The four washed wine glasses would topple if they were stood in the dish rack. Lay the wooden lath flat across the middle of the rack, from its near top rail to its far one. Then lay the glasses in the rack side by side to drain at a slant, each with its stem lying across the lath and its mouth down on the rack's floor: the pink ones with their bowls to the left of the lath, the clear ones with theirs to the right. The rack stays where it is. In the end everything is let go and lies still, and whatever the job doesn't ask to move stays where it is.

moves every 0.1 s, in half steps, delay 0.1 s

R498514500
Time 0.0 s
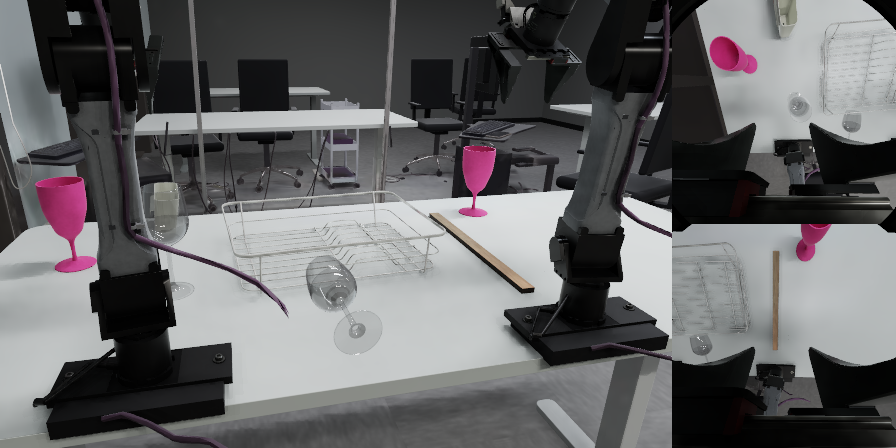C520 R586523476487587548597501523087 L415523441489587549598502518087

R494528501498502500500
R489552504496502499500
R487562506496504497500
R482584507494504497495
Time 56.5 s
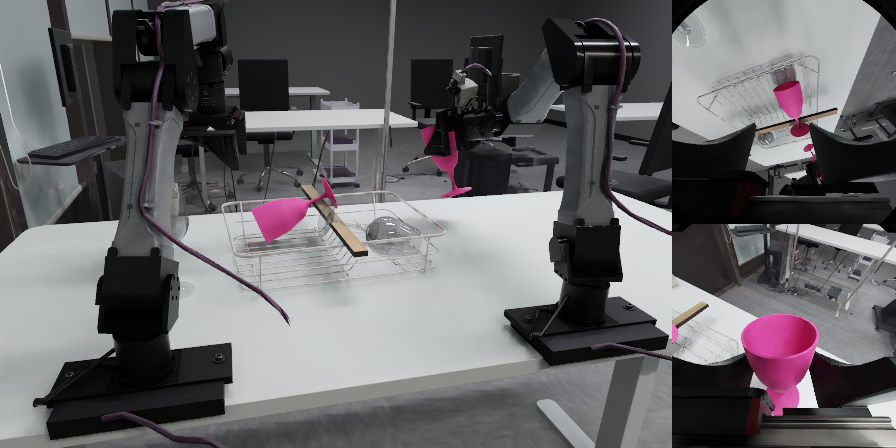C520 R555556531436526573573488568077 L446550477498599515507485599087

R406420439514480458500 L398448413500556531500
R408424440514480460500 L399452411500556531500
R409438442511480461500 L398456405500556531500
R411450444507480463500 L398460403498556530500
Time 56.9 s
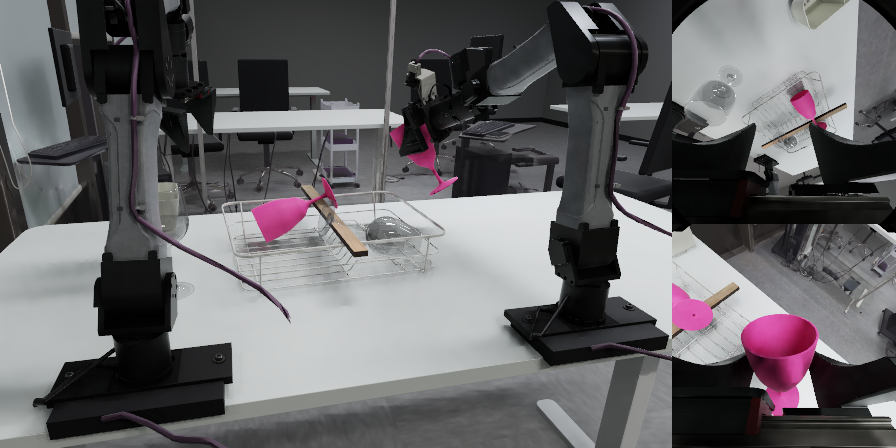C520 R539552520435543563560478577077 L432540467490597522528482594087

R411460442505480464500 L401466400496556530500
R407466444504480466500 L403470398496558530500
R401482440500480467500 L405474398496558530500
R398500438496480467500 L409474401498558532500
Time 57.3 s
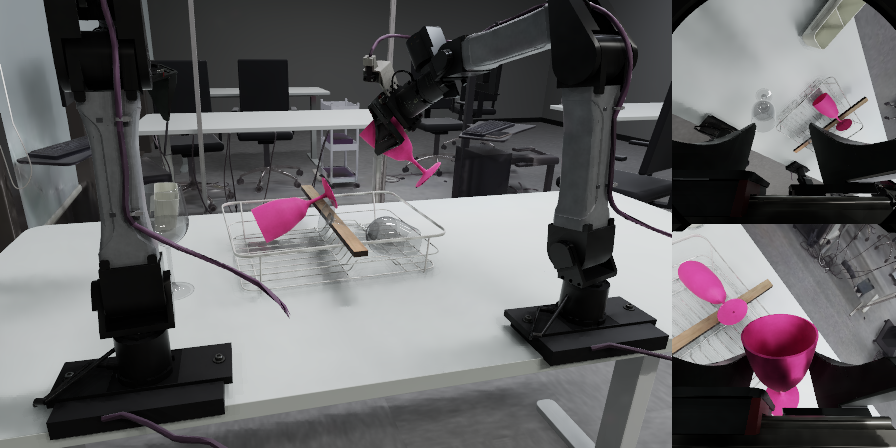C520 R522549507437559551542470586077 L415531452481594529551484585087

R398508436496480469500 L420478409496556530500
R397506433495480471500 L427482415495554528500
R399504432497482475500 L438490431495550524500
R397506431498484477500 L446496441494546521500
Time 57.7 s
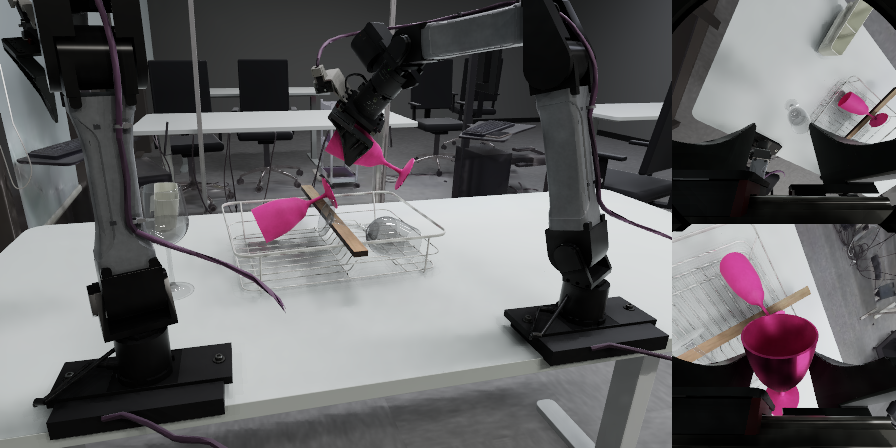C520 R501553491445576535520471594077 L398523435470588537570494571087

R400514428498482477500 L460502456495540515500
R400522426498482477500 L466504467495536513500
R417532431499480475500 L477510479495530507500
R430538438501480476500 L484512487495524503500
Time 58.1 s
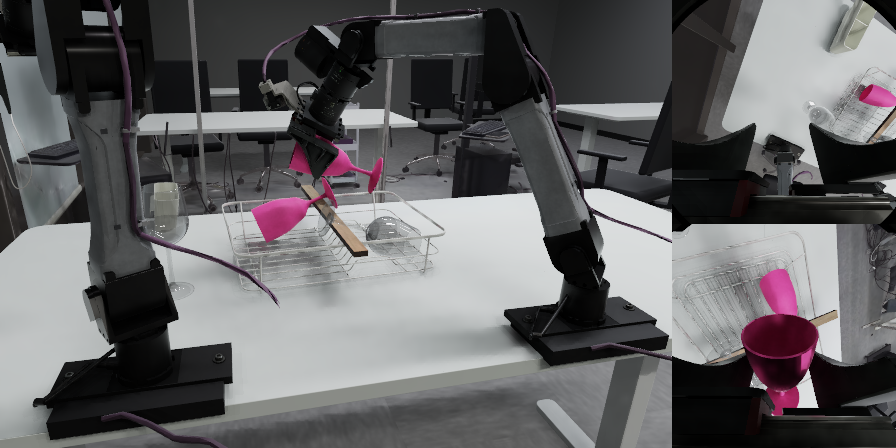C520 R485557477455585526501471596077 L391520427467585540579502561087

R454540453502480478500 L493516497496518499500
R466538465504480480500 L498516502496512497500
R481534474503480482500 L503516505499510496500
R485532481503482484500 L501516504499506496500
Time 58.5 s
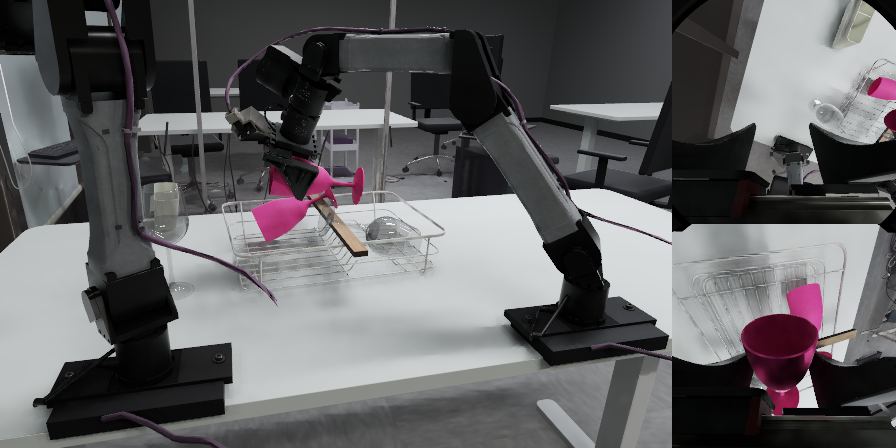C520 R479565469464591521486473595077 L390520426468585541582504557087

R489530482501482486500 L501516504499506496500
R491530482501484486500 L502516502499504496500
R493530484500486488500 L502514502
R494528487500486490500 L502508502
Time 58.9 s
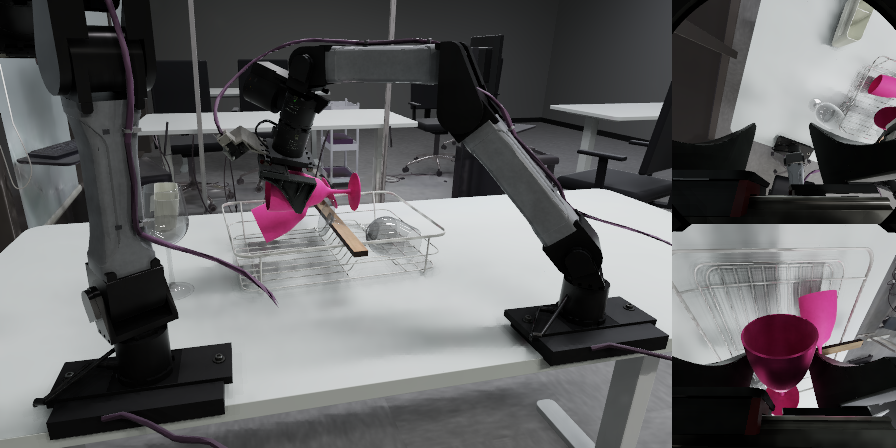C520 R478571466471594518476475594077 L390522427470586541583503555087

R494526489500488490500
R496526491500488492500
R496524491499490494500
R496524491499490494500
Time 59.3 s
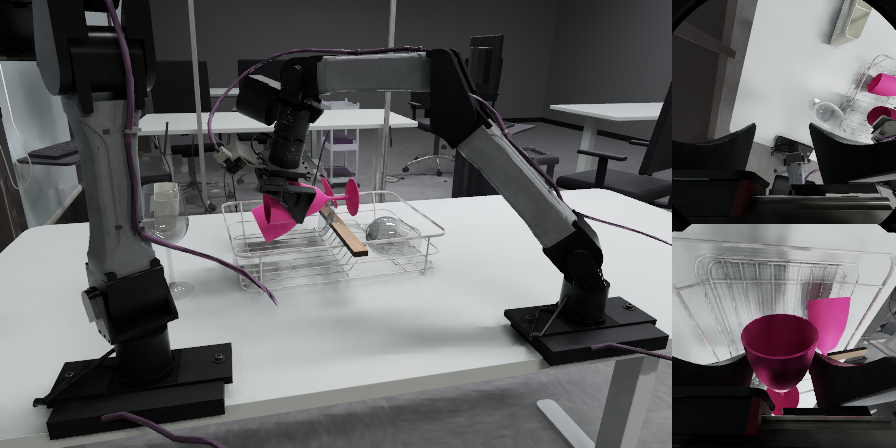C520 R478574464475595516470476592077 L391522427471586542584502555087

R498526491499492494500
R498532491499494494500
R497528493499496496500
R499528494
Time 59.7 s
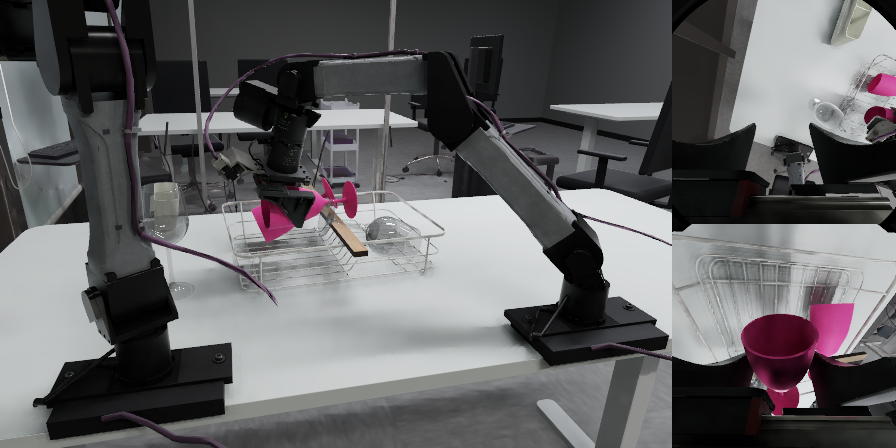C520 R477576464475595516467476591077 L391522427471586542584502555087

R503528494
R505528495497498495500
R503524494497498495500
R505522493497498495500
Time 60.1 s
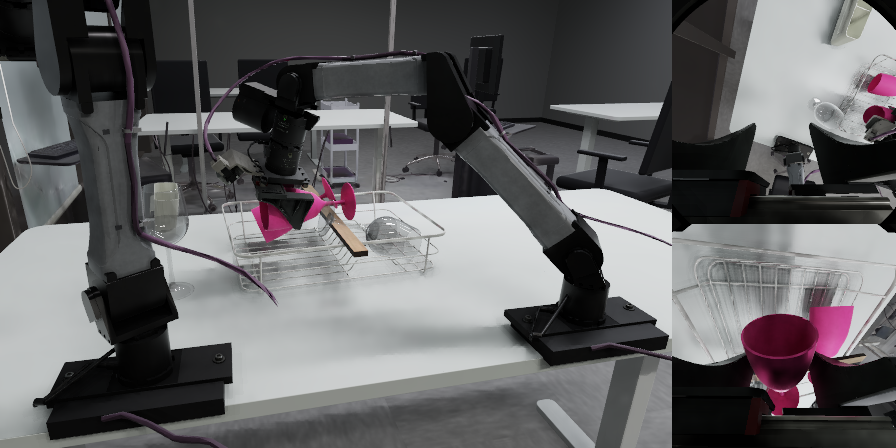C520 R476577464475595516466476591077 L391522427471586542584502555087

R505520493
R505520493
R503514494
R501510496
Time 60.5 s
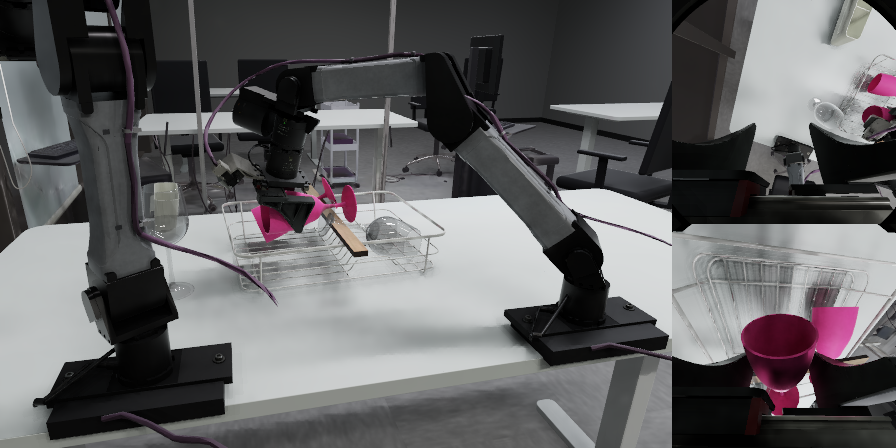C520 R477579463476596516466477591077 L391522427471586542584502555087

R501506496
R501506496
R500504498
hold
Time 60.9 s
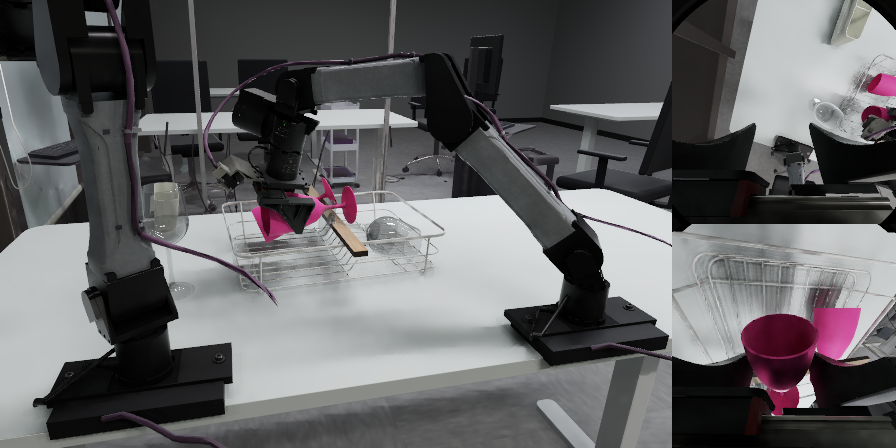C520 R477579463477596515465477591077 L391522427471586542584502555087

hold
hold
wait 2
R496500499
R493500497
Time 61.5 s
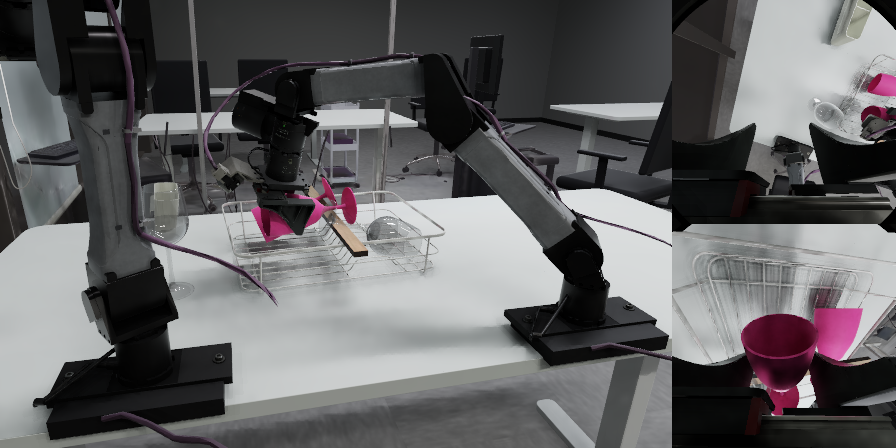C520 R477580463477596515465477591077 L391522427471586542584502555087

R493502497
R492498498
R494492501
R493492503
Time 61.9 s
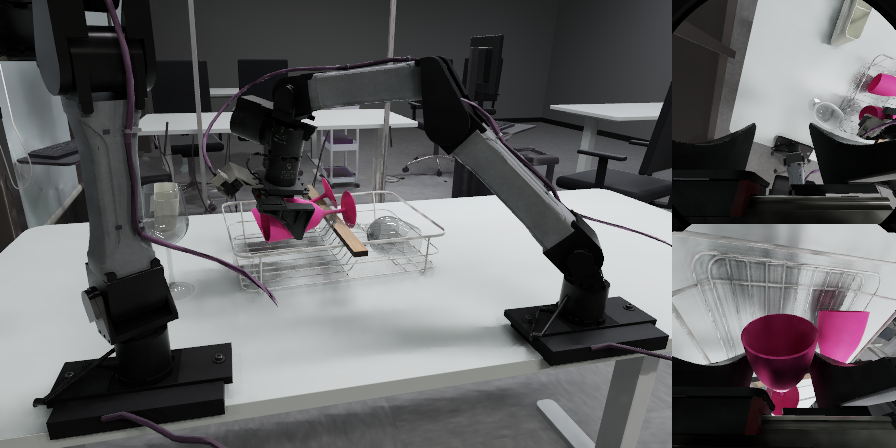C520 R477582462479597515464478591077 L391522427471586542584502555087

R493494503
R496496501
R496502501
R498508500
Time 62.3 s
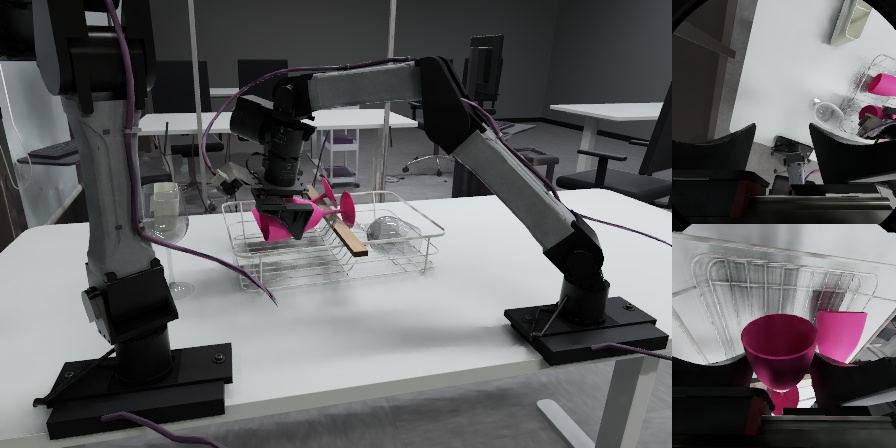C520 R476582463478596515465478591077 L391522427471586542584502555087

R498504500
R498504502
R496504501
R498504500
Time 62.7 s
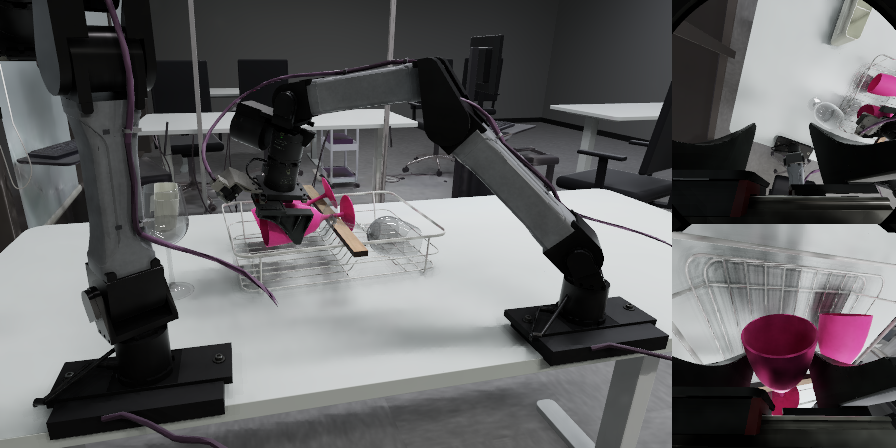C520 R476585463478596515465478591077 L391522427471586542584502555087

R498506502
R500510502
R500508502
R502510502
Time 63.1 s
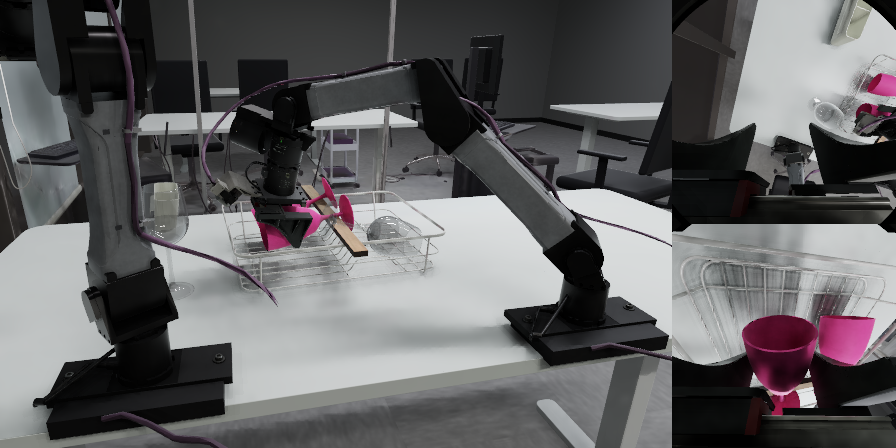C520 R476587463477596515465477591077 L391522427471586542584502555087

R499510504
R501508506
R501512506
R501516506
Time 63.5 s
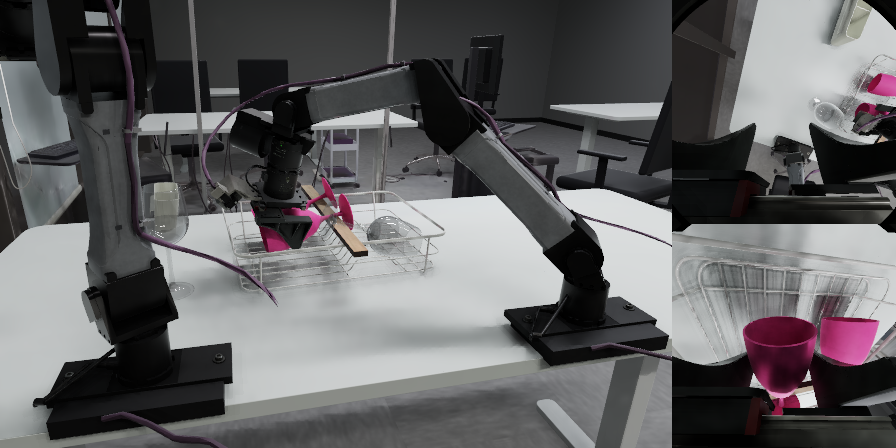C520 R475588463477596515465477591077 L391522427471586542584502555087

R501514504
R503516505
R503520507
R503518505
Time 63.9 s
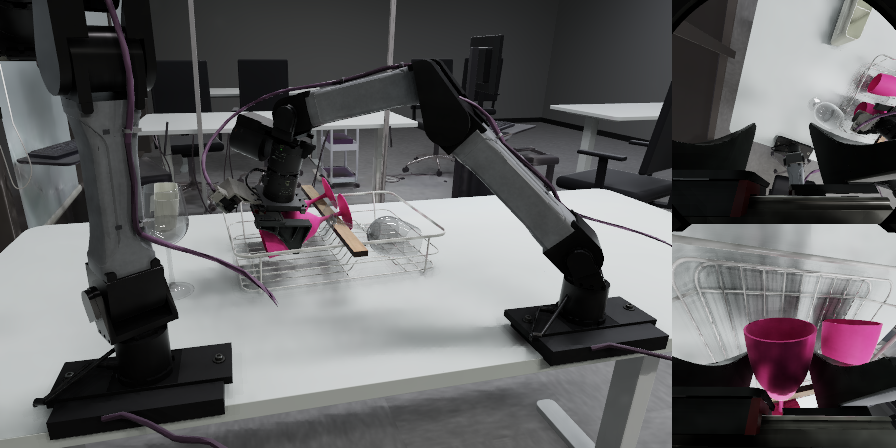C520 R475590463476596515465477591077 L391522427471586542584502555087

R503516505
R505516507
R505516507
R505518507
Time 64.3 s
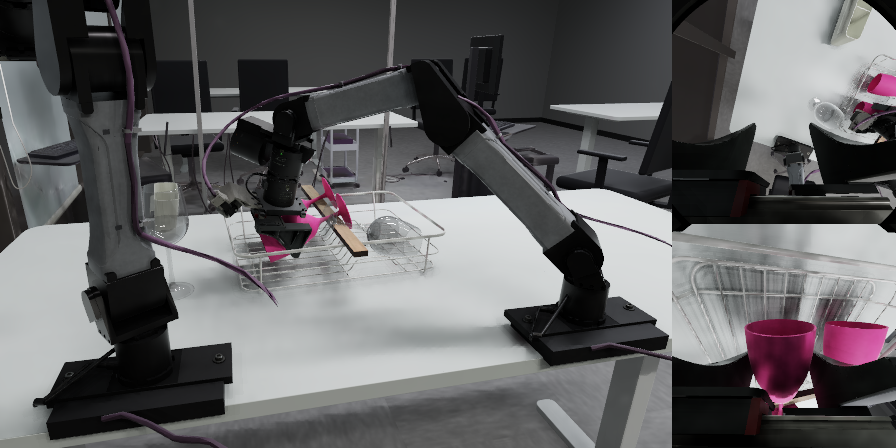C520 R475591463476596515464477590077 L391522427471586542584502555087

R505514507
R505510507
R505508507
R505508507
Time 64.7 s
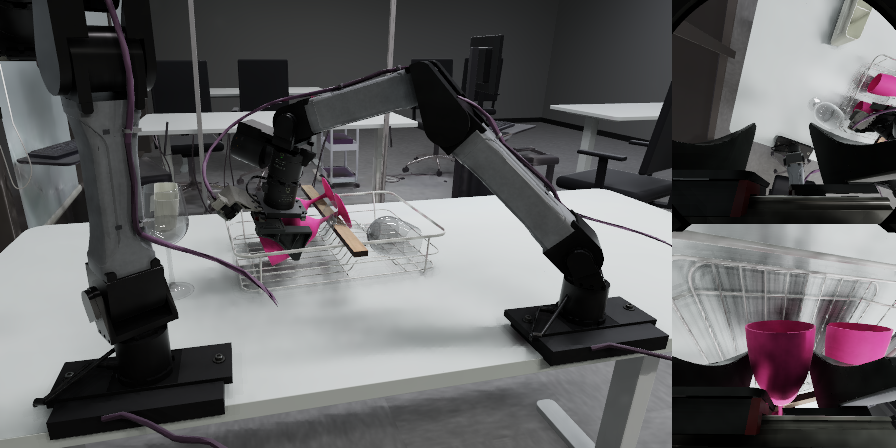C520 R475592463476596515464477590077 L391522427471586542584502555087

R505506507
R507506507
R500500500500500500500
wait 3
R500500500500500500514
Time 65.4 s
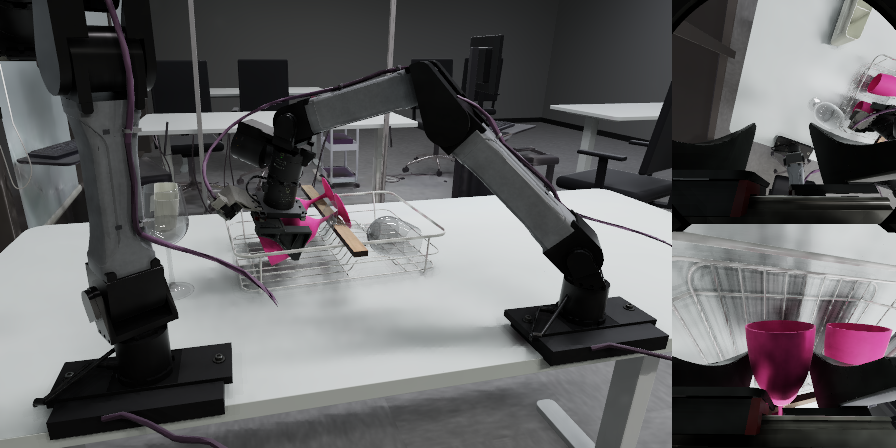C520 R475592463476596515464477590077 L391522427471586542584502555087

R500500500500500500511
R500500500500500500508
R498496502
R498494502
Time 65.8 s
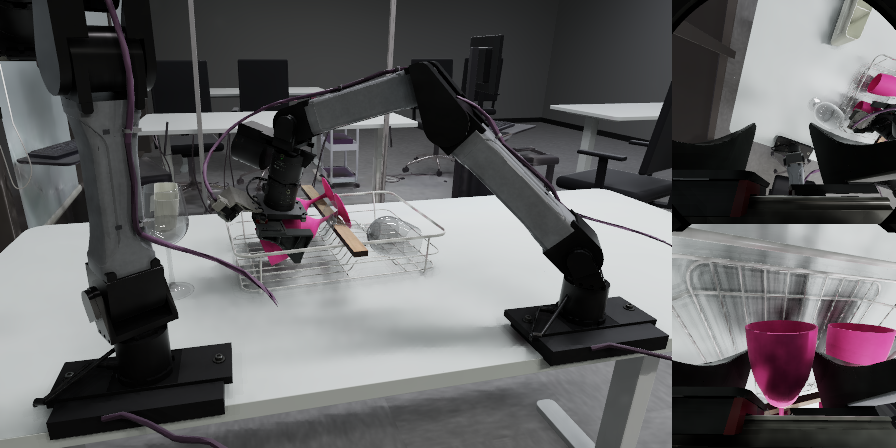C520 R475593464477596515464477591087 L391522427471586542584502555087

R498494502
R498494502
R498496502
R498494502
R498496500
R498496500
R498496500
R498496500
R498496500
R498496500
R498496500
R498496500
R498496500
R498496500
R498496500
R498496500
R498496500
R498496500
R498496500
R498496500
R498496502
R498496500
R496482501502500502500
R494470501501500504500
R494456501503500507500
R494448499502502509500
R501436494502502509500
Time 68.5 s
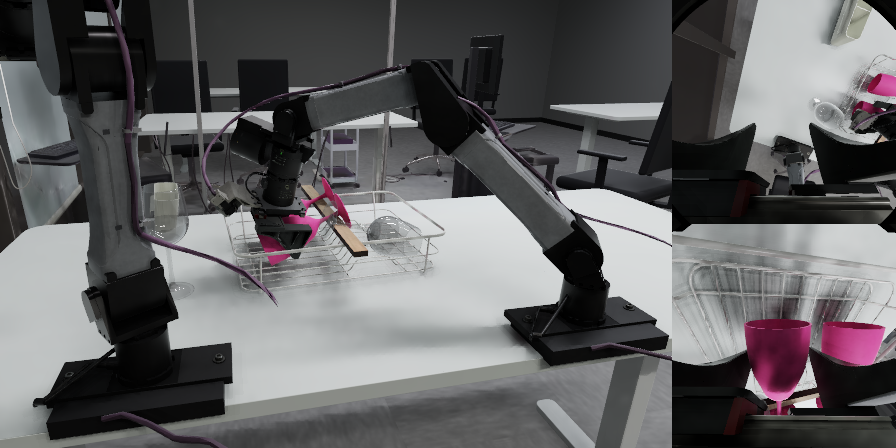C520 R475591464476596515464476590087 L391522427471586542584502555087

R502420490502502509500
R502406488502504511500
R500400488504504513500
R498400479501504516500
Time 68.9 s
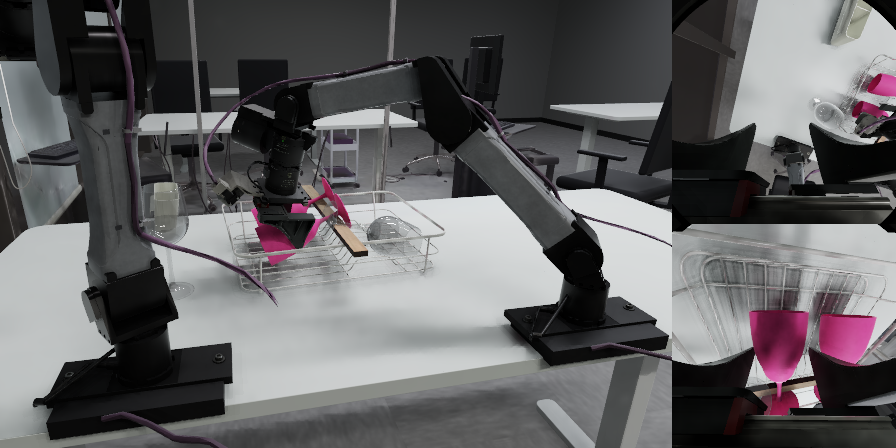C520 R477583463476596515465477591087 L391522427471586542584502555087

R498404469498506520500
R481410460496506532500
R467416451494508542500
R464434444489510547500
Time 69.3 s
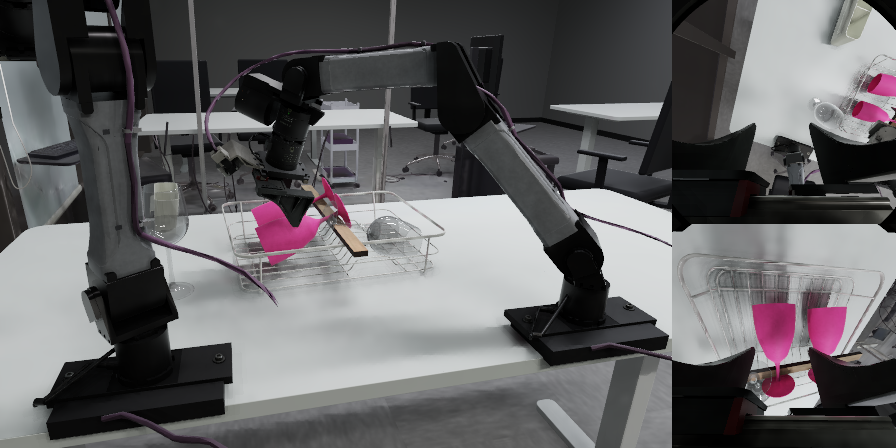C520 R474572461466592517469472591087 L391522427471586542584502555087

R469454439485510544500
R473472438480512541500
R475482438478512541500
R475486438476512540500
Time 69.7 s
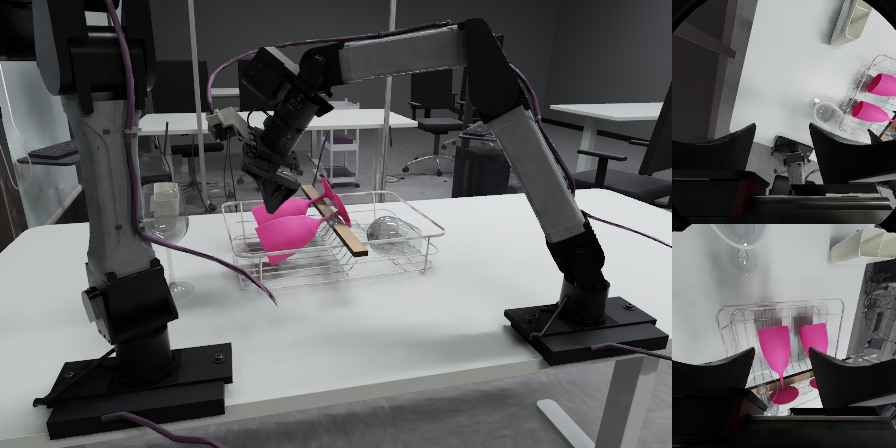C520 R464563455440578517484467593087 L391522427471586542584502555087

R479486439476512540500
R479488439474510542500
R481490441474510542500
R483492442474508540500
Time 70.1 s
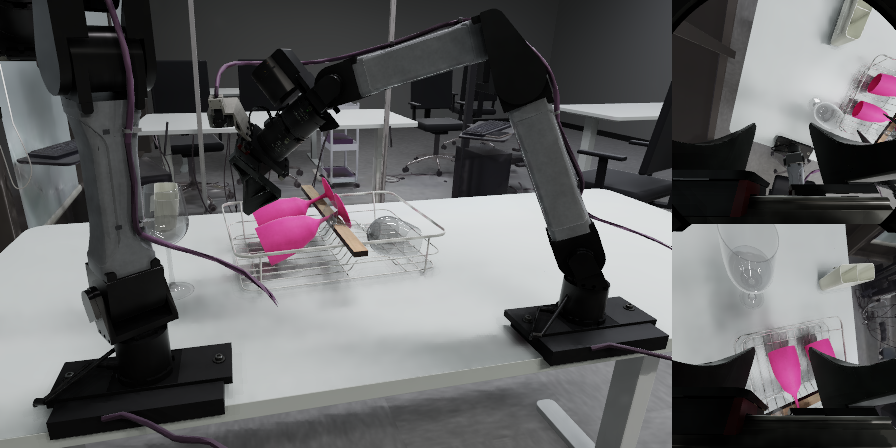C520 R458561449424563516495470595087 L391522427471586542584502555087

R482496444474508540500
R482502444474510540500
R483512448474510538500
R483520450472510538500
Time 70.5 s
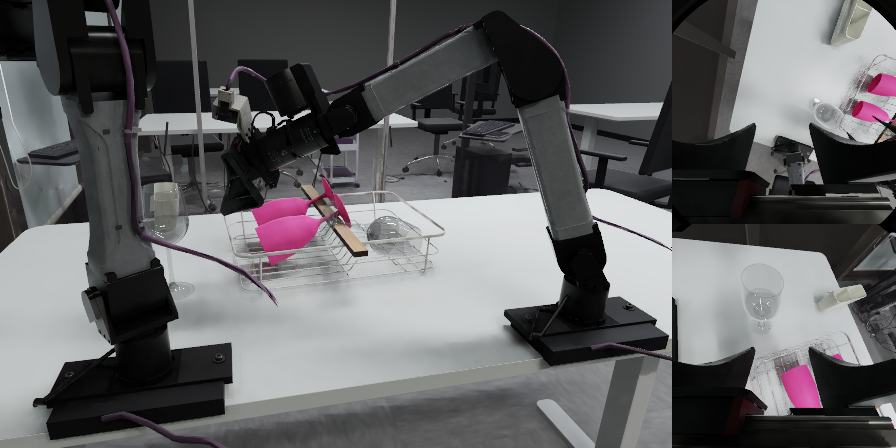C520 R451560442409538515507479597087 L391522427471586542584502555087

R482526456473512536500
R480534466474512532500
R481550474475512526500
R483560482479512516500
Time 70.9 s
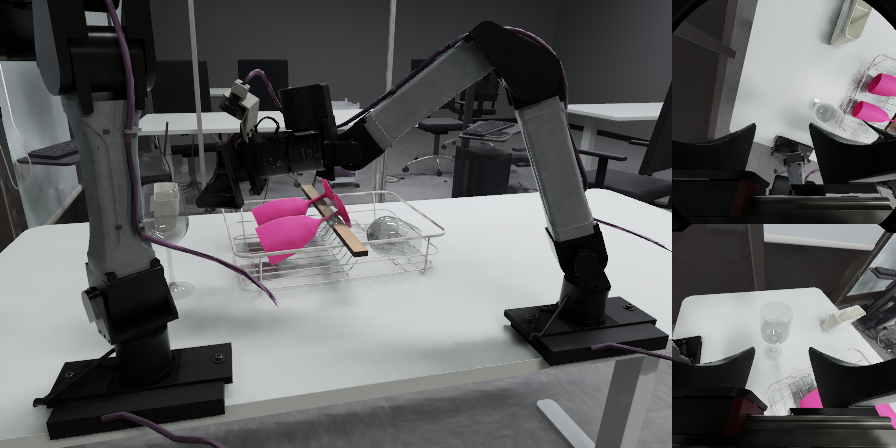C520 R444555436402512515514490599087 L391522427471586542584502555087

R484554487481512513500
R485544491486510512500
R489542494488510510500
R495548495489508504500
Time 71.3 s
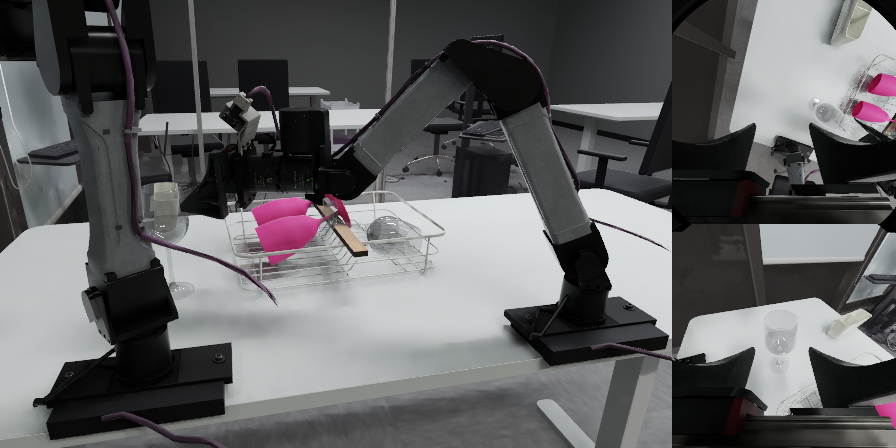C520 R440557435402501518518496598087 L391522427471586542584502555087

R497548495489506502500
R501542494492506498500
R505538495493504497500
R505534495493504495500
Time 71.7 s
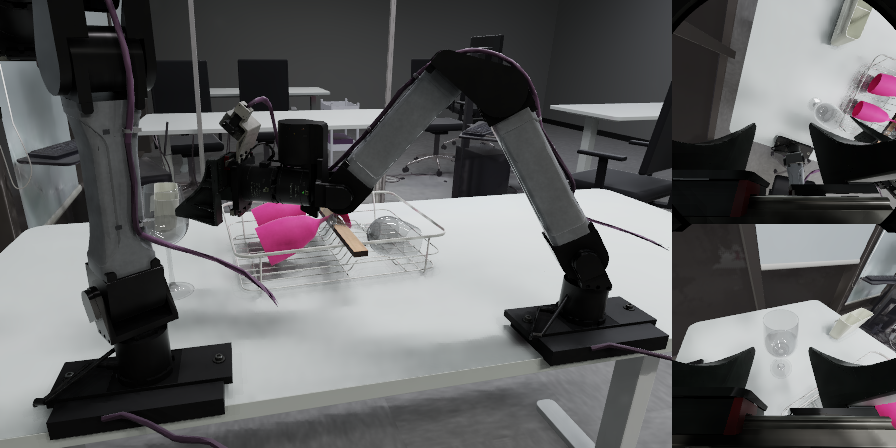C520 R439559435402498520520498598087 L391522427471586542584502555087

R507534495493502495500
R507534495495502495500
R507534495495502495500
R507534495495502493500
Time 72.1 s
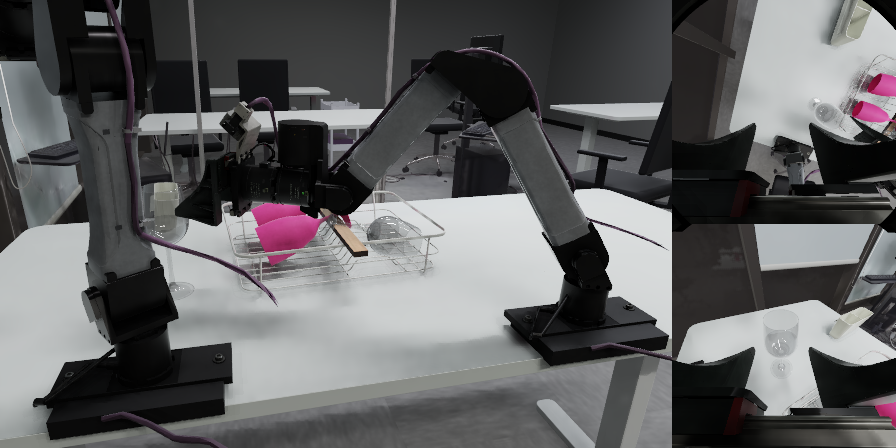C520 R440559435402498521521499598087 L391522427471586542584502555087

R505526497497502495500
R502512498
R502506500
R500500500
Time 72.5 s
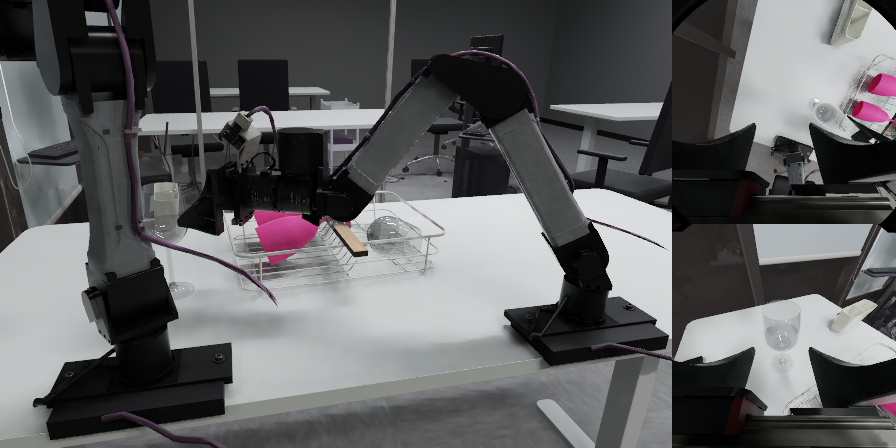C520 R440563434402501522522501598087 L391522427471586542584502555087

hold
hold
R485504501
R473508505
R453510509
